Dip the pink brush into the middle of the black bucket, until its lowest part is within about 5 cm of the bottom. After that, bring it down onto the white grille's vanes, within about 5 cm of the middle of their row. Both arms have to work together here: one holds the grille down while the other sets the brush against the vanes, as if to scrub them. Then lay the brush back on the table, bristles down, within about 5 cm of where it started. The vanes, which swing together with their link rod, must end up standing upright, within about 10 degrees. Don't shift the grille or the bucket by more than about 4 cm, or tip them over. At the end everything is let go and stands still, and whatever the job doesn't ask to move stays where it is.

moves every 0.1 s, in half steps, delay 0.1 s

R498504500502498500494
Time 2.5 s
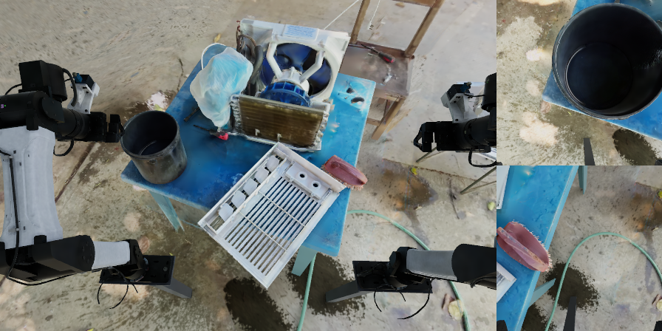C560 R617643349502590544600500496095 L408640359501586550600501496095

R498508500502496502494
R492516499506488502490
R488518499510480503493
R478526499516470507490
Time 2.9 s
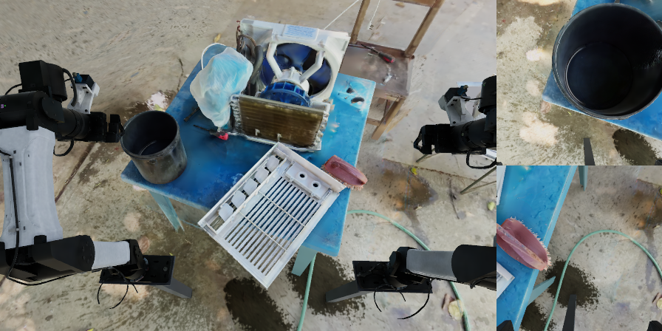C560 R617647348501591542600500498085 L408640359501586550600501496095

R474532504523462509494
R466544506527450510491
R461550510531442510493
R453554513537432512490
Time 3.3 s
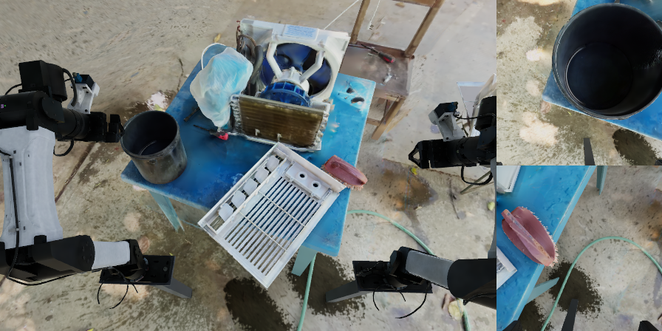C560 R615656346490588546599505512073 L408640359501586550600501496095

R449556515541426513493
R449554515543424513490
R449548517545426513494
R451536515543432513491
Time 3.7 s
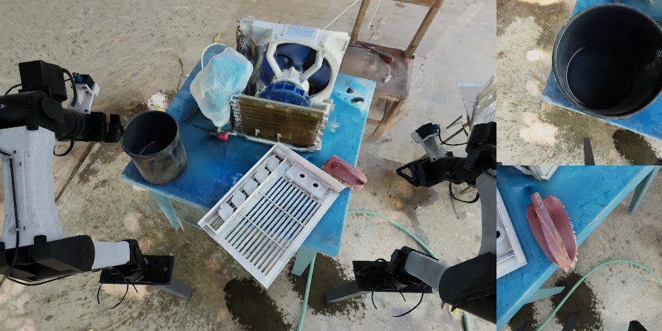C560 R610670345469581549591509541061 L408640359501586550600501496095

R455532513541438511493
R463524510535448512495
R466518508529456510500
R472506506523468511500
